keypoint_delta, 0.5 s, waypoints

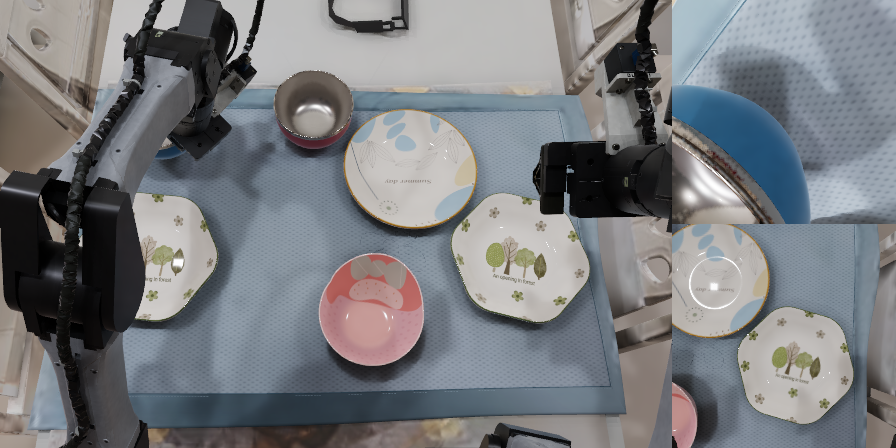R 265 539 277, -2 88 48, 100 0 4, 93. L -190 758 444, -25 95 21, 71 33 -63, 7. Camera 850, 3 92 38, 100 -3 0

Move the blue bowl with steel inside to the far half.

R500500500 L549490516503497515521501512
